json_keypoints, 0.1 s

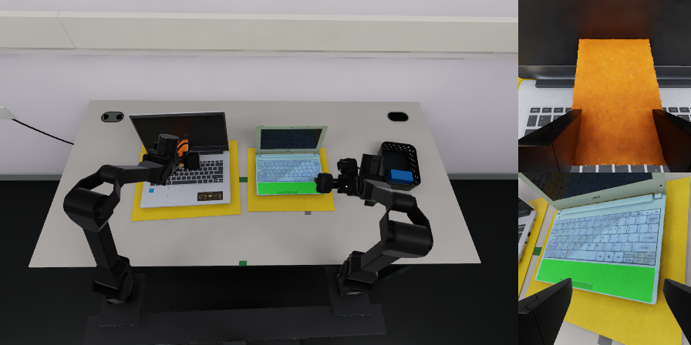R 336 -300 112, 55 46 -70, 19 -88 -43, 80. L 446 226 95, 69 2 -72, 4 -100 1, 56. Camera -143 -39 1000, 50 -3 -86, -2 -100 2
{"right": {"points": [269.0, -355.2, 195.3, 326.0, -256.2, 133.3, 345.0, -344.3, 90.4]}, "left": {"points": [362.3, 224.4, 181.2, 447.0, 188.3, 95.3, 444.2, 264.7, 94.3]}}

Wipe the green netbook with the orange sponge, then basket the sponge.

{"right": {"points": [269.0, -355.1, 195.3, 326.1, -256.4, 133.2, 344.9, -344.1, 90.5]}, "left": {"points": [361.2, 225.0, 149.4, 445.8, 197.4, 63.6, 443.4, 256.8, 62.8]}}
